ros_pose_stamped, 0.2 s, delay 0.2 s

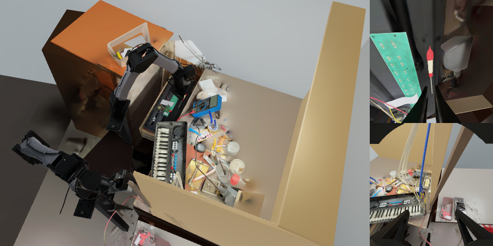R 275 -275 407, 85 0 -53, 0 -100 0, 92. L 318 443 42, 11 -8 -99, 95 -28 13, 13. Camera 504 -511 1355, -9 51 -86, 99 17 0
right_pose: {position: {x: 0.2747, y: -0.2755, z: 0.4066}, orientation: {x: 0.876, y: 0.002, z: 0.482, w: 0.002}}
right_gripper: {position: 0.0920}
left_pose: {position: {x: 0.3184, y: 0.4429, z: 0.0422}, orientation: {x: 0.799, y: 0.597, z: 0.021, w: 0.066}}
left_gripper: {position: 0.0132}

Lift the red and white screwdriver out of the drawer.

right_pose: {position: {x: 0.2747, y: -0.2754, z: 0.4068}, orientation: {x: 0.876, y: 0.002, z: 0.483, w: 0.002}}
left_pose: {position: {x: 0.3156, y: 0.4226, z: 0.0397}, orientation: {x: 0.790, y: 0.607, z: 0.044, w: 0.073}}
left_gripper: {position: 0.0141}
